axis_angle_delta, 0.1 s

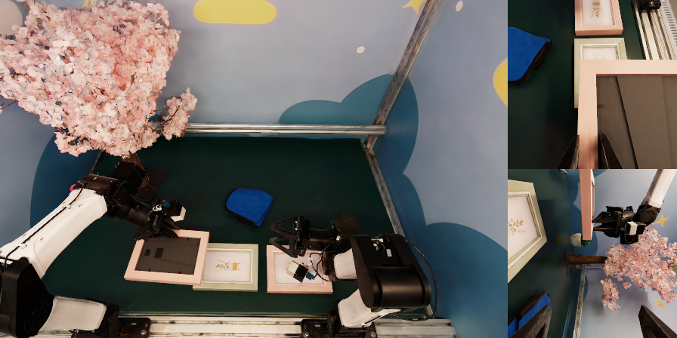R 220 -134 157, 13 99 0, 1 0 100, 84. L 223 148 165, -4 -65 -76, -100 5 1, 21. Camera -130 -75 868, 64 0 -77, 1 -100 0

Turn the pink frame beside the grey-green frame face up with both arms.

right position: 0.0 0.0 0.0; rotation: -0.02 1.00 -0.06 0.1; gripper: 8.4
left position: 2.4 -2.9 1.5; rotation: -0.37 -0.07 0.93 3.3; gripper: 0.0
